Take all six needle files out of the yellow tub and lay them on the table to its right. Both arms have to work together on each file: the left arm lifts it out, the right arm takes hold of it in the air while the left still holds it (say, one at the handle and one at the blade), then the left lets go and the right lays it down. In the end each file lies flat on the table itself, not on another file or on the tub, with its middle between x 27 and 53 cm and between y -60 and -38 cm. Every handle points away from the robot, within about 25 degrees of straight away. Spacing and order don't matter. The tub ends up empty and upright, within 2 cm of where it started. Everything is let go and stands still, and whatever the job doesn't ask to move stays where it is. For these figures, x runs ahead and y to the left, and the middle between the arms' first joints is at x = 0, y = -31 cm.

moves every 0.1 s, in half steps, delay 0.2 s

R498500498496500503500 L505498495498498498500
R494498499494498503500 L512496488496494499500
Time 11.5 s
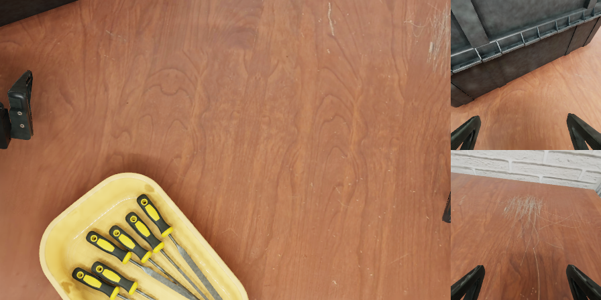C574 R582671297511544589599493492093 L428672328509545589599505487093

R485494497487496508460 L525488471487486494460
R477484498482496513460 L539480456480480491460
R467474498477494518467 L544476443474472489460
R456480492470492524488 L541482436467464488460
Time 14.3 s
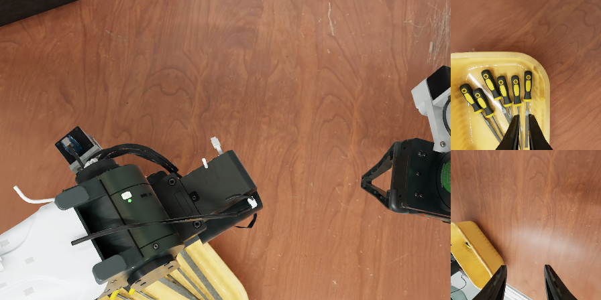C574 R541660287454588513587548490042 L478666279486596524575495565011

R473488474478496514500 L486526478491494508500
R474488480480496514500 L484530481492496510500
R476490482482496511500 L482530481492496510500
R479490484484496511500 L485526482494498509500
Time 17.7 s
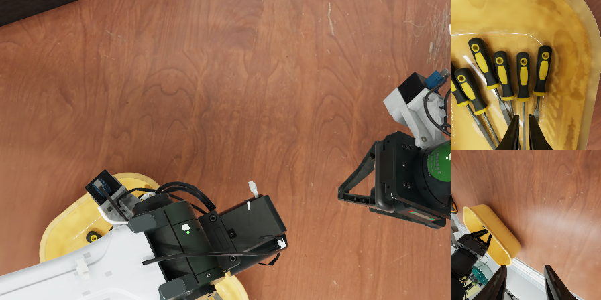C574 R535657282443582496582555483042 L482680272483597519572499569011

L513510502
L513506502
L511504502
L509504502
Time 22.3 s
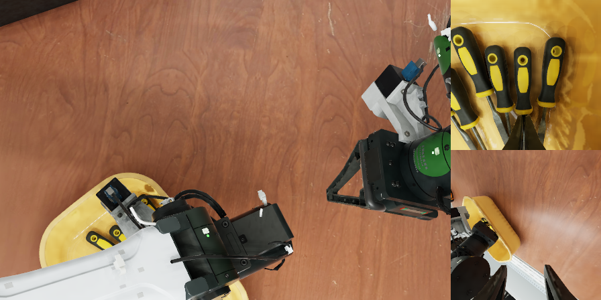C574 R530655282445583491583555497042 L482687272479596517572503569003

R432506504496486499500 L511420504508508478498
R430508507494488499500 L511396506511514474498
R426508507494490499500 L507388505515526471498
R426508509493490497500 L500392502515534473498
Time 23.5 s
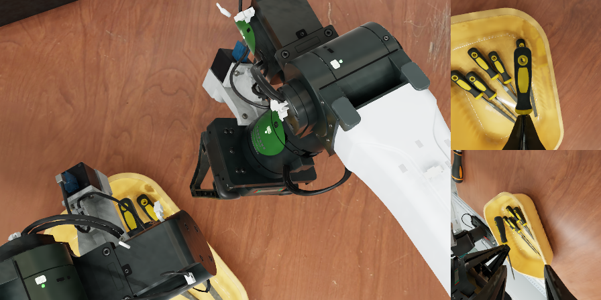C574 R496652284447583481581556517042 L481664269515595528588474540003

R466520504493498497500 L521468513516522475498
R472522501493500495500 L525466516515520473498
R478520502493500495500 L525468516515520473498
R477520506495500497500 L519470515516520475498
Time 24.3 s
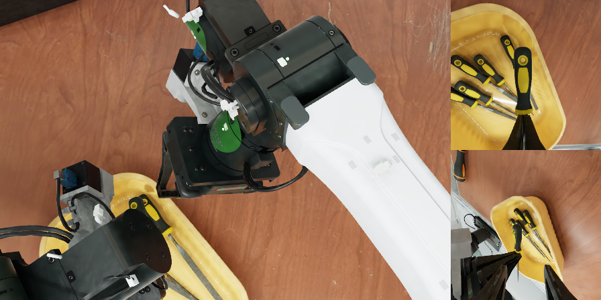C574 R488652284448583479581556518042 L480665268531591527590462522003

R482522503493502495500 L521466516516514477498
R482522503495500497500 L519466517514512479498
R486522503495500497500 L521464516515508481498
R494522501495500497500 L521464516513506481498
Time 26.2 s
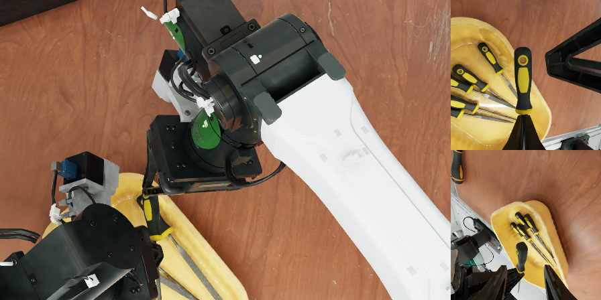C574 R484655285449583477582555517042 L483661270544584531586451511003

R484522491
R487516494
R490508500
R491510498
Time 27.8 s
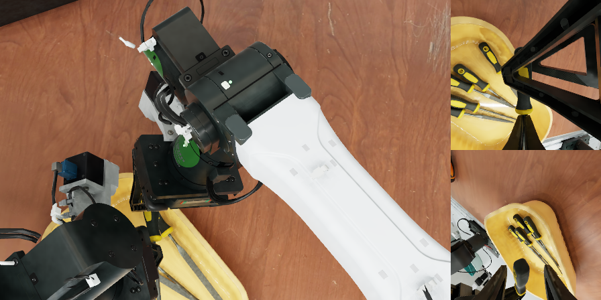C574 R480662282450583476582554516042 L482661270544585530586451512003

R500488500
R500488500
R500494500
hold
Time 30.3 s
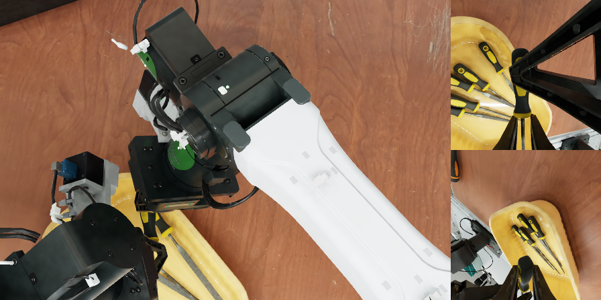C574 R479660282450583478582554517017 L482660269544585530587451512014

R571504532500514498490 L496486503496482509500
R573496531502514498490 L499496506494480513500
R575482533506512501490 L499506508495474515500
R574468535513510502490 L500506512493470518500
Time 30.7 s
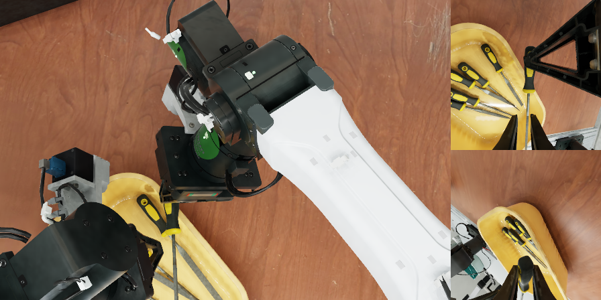C574 R489665286451584477585552507017 L482656270541585532586452517014

R579466534513510502490 L503504516493468518500
R557470524510506500490 L498502513496474513500
R561480521508506501490 L496512509497474515500
R565488523508506499490 L494524509495472517500
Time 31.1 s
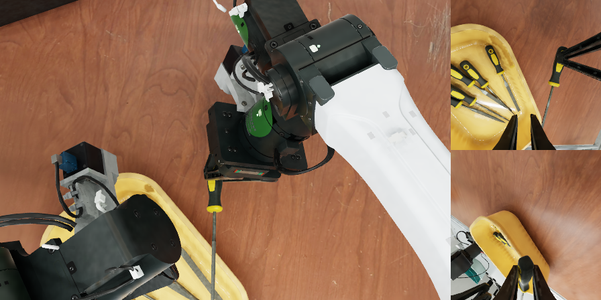C574 R500663293450585483586551501017 L485656273531589534586458530014

R576490525508508499490 L501530514493468520500
R563486521508506499490 L498524511495474515500
R563492521508508499490 L495534507497476515500
R562500519508506499490 L491548504497474515500
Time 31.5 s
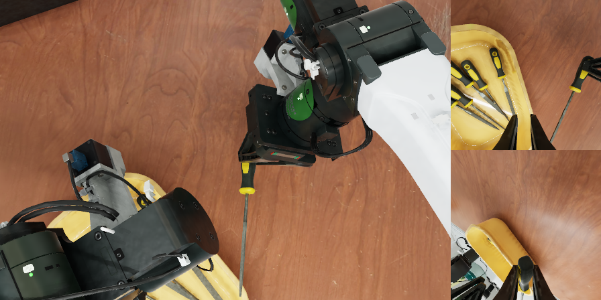C574 R510665298450585486586550496017 L487660276521591535583465543014

R571510522508508497490 L492564503495472517500
R559506522510506498490 L494552503497476515500
R562512527510506498490 L496552503498480511500
R560520528510506498490 L496552501499482508500
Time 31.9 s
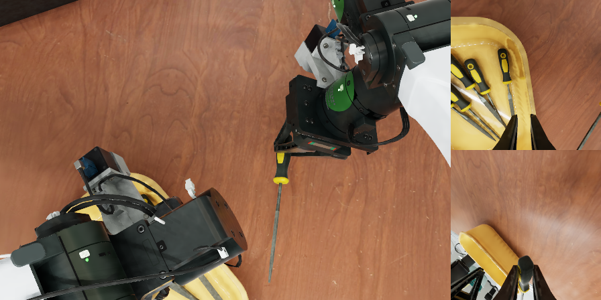C574 R521668301450586488587549490017 L486668276510594534580473554014

R566530529509506496490 L496562501499484508500
R555532522506504497490 L491558496499488508500
R546540520506502497490 L487550494499492508500
R533548514 L489538494501496506500
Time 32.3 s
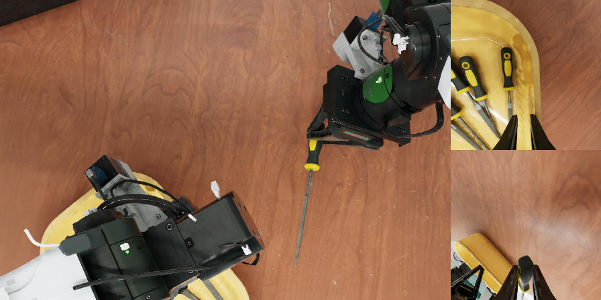C574 R530671305451587494587548486017 L487676277505594533576475560014

R528554509502498498490 L489534496
R524550508 L489534494501500506500
R521538506502500498490 L489528494501500506500
R515532503 L489520494501500506500
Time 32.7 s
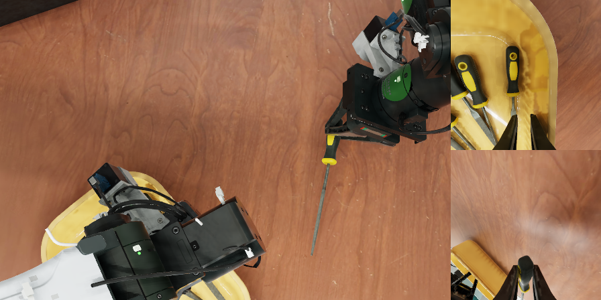C574 R534677307451587495587548486017 L487680277505594533575475561014

R508530499 L489516494501500506500
R504530497 L487514494501500508500
R504532497 L487514494499500508500
R504532497 L486514492499500508500
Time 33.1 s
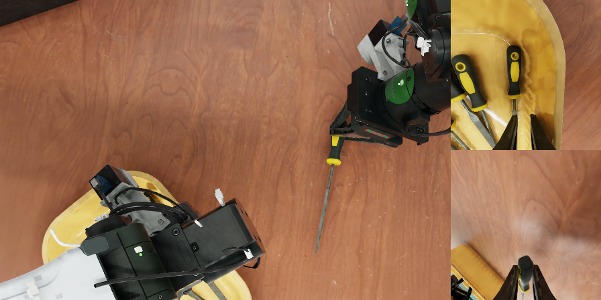C574 R536680308451587496587548485016 L487680277505594534574474562014

R504534497 L486514492499500506500
R503528495 L489510494
R503522495 L493504497
R505516495
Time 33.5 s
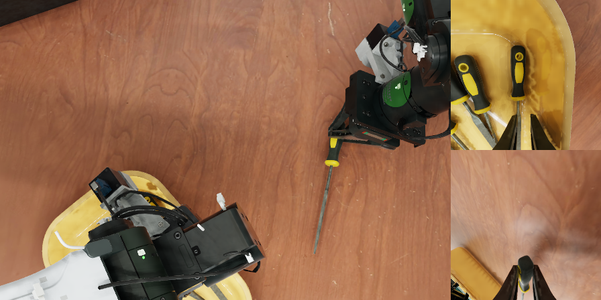C574 R536683308451587496587548485016 L486682277503594534575476561014

R503514495
R505514493
R505514493
R503512493
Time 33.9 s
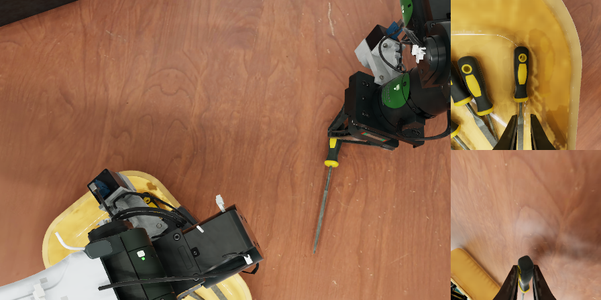C574 R536683309451587497587548486016 L486682277503594534575476561014

R504508497
R502504500
hold
hold
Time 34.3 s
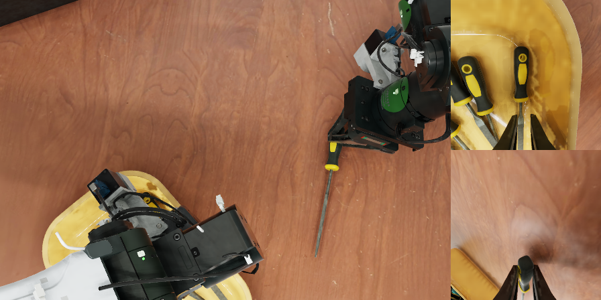C574 R536685308452588496587547486016 L486682277503594534575476562014

hold
hold
R500506498 L505500503
R501512496496500501490 L507498507
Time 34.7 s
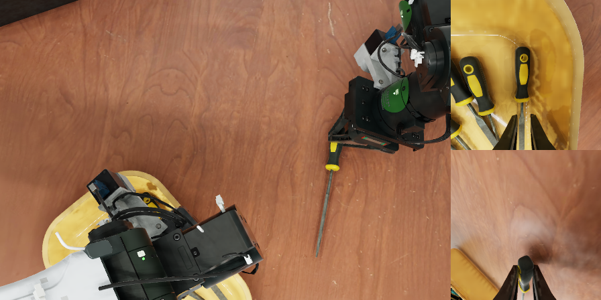C574 R536685308452588496587547486016 L485682277502594534575476562014

R501520496494500501490 L505504505498502502500
R501522496494500499490 L505508503498502502500
R500516498 L498516502497500507500
R500518498496500499490 L496522501497500507500
R501514496496500499514 L496524501496500509500
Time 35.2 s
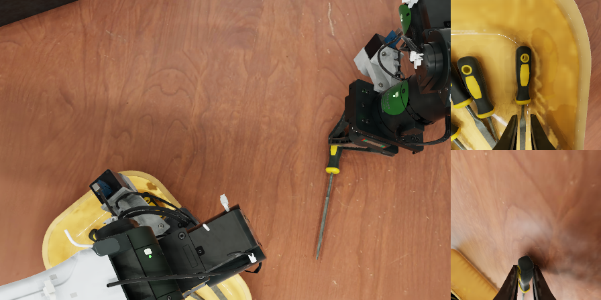C574 R536687307451587495587547485016 L485684276500595533576479562014

R503510495 L496524501496500509500
R508502497 L494520499497500507500
R518500497497500492491 L491524498497500507500
R526486497497500492491 L491524498497500505500
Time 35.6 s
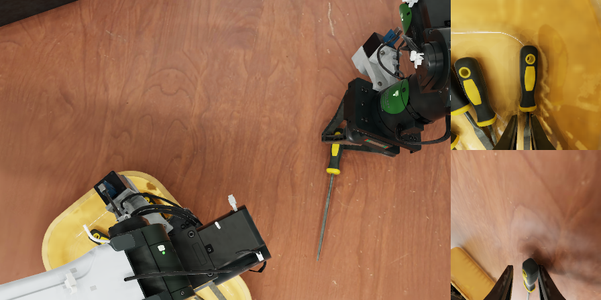C574 R535686307449586495585550486029 L485687276496595531577483562014

R530468499497500494495 L491524498497500505500
R523442502 L491524498497500505500
R514424501500496500500 L493524497497500505500
R497424494500492500500 L491524498497500505485
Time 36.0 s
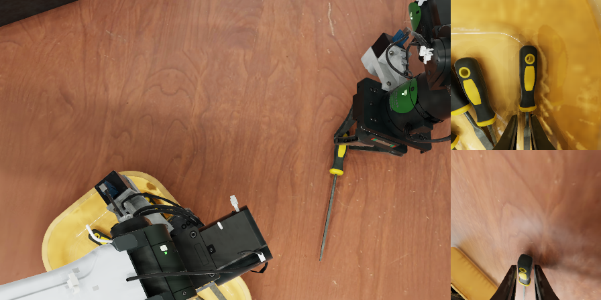C574 R540684308451587494587547484020 L485687276496595531577483562014

R485430486498488502500 L491524498495500505485
R470438479498486502521 L496516499496500501494
R459436475499484504521 L498510498498500498495
R440436470501482506512 L504486501501500492495
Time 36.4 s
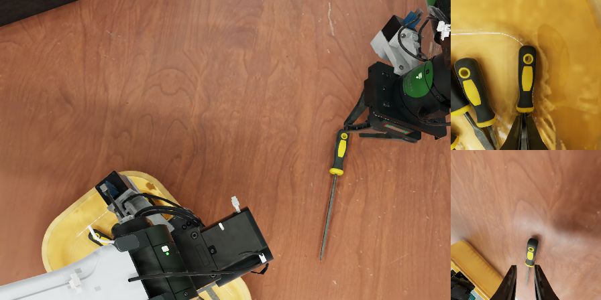C574 R540676308451587493587548487029 L485687276495595532577483562006

R427430467501482506500 L511462504503500485495
R417426466503484508500 L513434506505500483495
R413418467506484509500 L515410505507500480495
R433424476506490509500 L511422506503500485495
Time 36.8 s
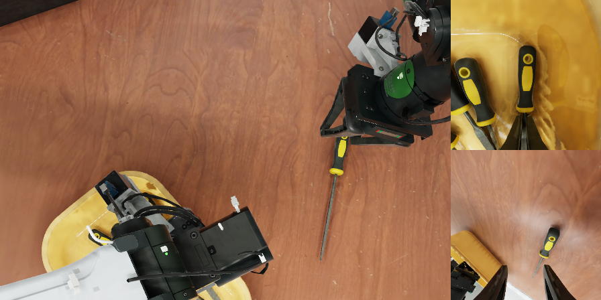C574 R531673304452587486588547494041 L485685277497594533577481561006

R433418476506492509500 L507422505502500489495
R428416474506494511500 L502422502
R439422477506496509500 L500434500
R428422471506492511500 L500430500501510492495
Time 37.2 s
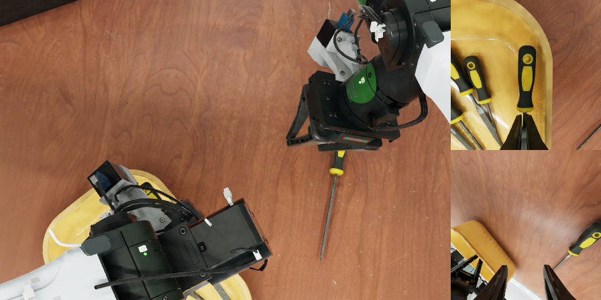C574 R522668301452586483587549500041 L487674277501594535576476561006

R421420470506492511500 L495434497502520489495
R439428477506494509500 L497446496502520489495
R429430470506492509500 L502456498505528485495
R425436467504492509500 L500472498505536483495
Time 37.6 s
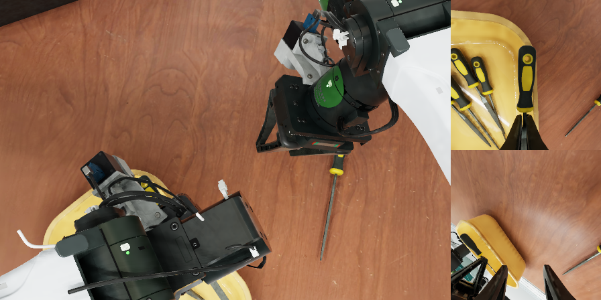C574 R512664298451585482586550506041 L487666277506593536578473557006

R412440463504490509500 L497482494506544479495
R403444459504490511500 L501484494509550474495
R407456460502492510500 L509482492511552470495
R416468464499496508500 L515482493513554469495
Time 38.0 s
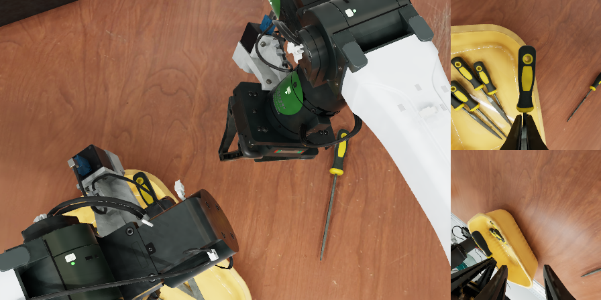C574 R500659294451585481584552514041 L483664275516592535585469543006

R440470481499500508500 L522480500511542474495
R451478487499502506500 L525478502511540474495
R457484489497502507500 L525478502511540474495
R457496489 L520478500510532478495
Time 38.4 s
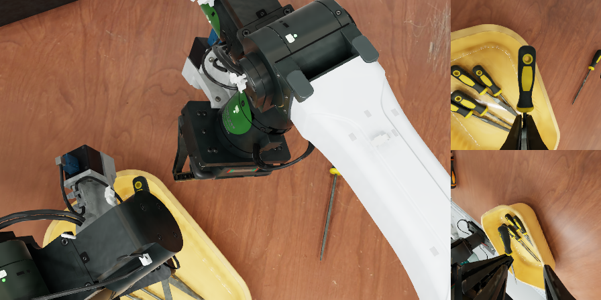C574 R491656289451584479583553516041 L482665274530590532589461526006

R457502488 L523476502509524480495
R461506489 L525476504507516482495
R468510490 L521480504507512484495
R472508491 L517480505508508486495
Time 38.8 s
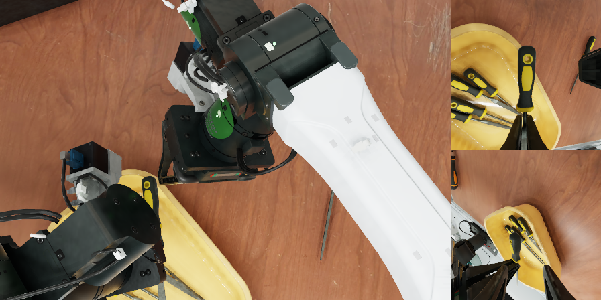C574 R487658288450584478583553516041 L482664273537588529589457515006

R472504493 L515480505506506487495
R472504491 L514480508506504489495
R472502491 L509488506504502491495
R474498491 L507496503
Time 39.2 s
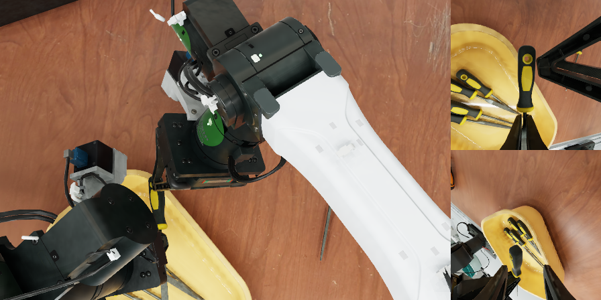C574 R486661287450584478583553515041 L484663274542586530587453512006

R476494492
R478492492
R482492491
R482490491
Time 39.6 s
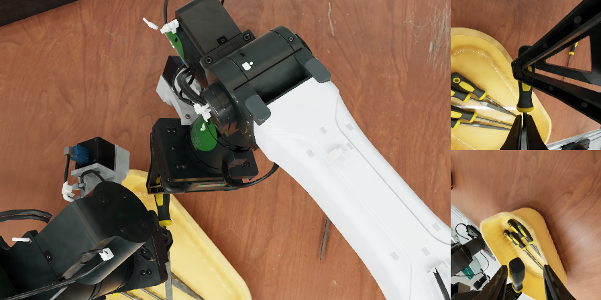C574 R484663287450584479583553515041 L485662274544584531586451511006

R484488493
R484484493
R484484493
R486486492
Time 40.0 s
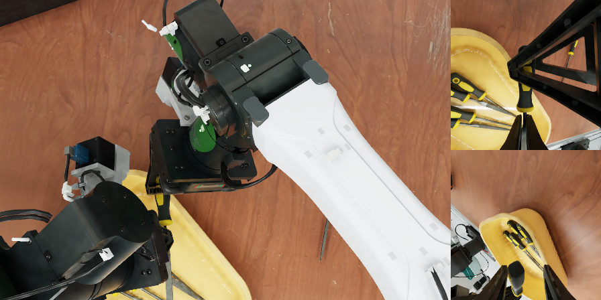C574 R484664287450584478583553515041 L485662274544584531586451511006

R489486496
R494488499
R498488502
R500490502
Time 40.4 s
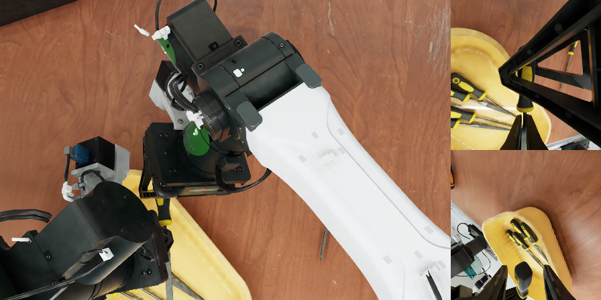C574 R482663286449583478583555514041 L485662274544584531586451511006

R500490502
R500490502
R500490502
R500490502
R500490502
R500492502
R500492502
R500492502
R500494502
hold
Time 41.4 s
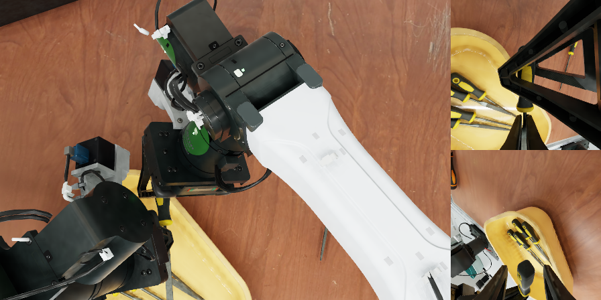C574 R482662286448583478582555515041 L485662274544584531586451511006

hold
R502504500
R502504500
R502504500
hold
R504504499500500498460
R506506499500500498460
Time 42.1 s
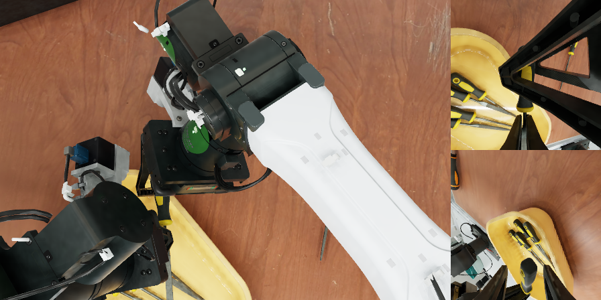C574 R482662286448583479582555515041 L485662274544584531586451511006

R506506499500500498480
R506504499500500498484
R504504497500500498484
R504506497500500498484
